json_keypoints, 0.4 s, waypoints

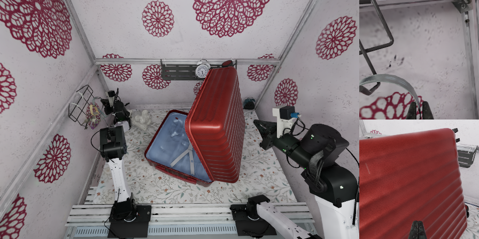R 207 -214 479, 88 44 -18, 44 -90 0, 0. L 573 535 250, 51 84 16, 85 -47 -25, 9. Camera -128 71 891, 65 -2 -76, -1 -100 1
{"right": {"points": [101.4, -266.9, 500.3, 202.7, -205.4, 478.9, 211.6, -223.4, 479.0]}, "left": {"points": [511.1, 434.0, 230.1, 584.7, 528.5, 246.2, 560.3, 542.0, 253.2]}}

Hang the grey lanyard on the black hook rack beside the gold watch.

{"right": {"points": [124.2, -217.7, 503.0, 225.2, -155.6, 482.0, 234.2, -173.5, 482.0]}, "left": {"points": [492.3, 396.6, 231.9, 575.9, 485.7, 245.3, 530.7, 510.5, 257.9]}}
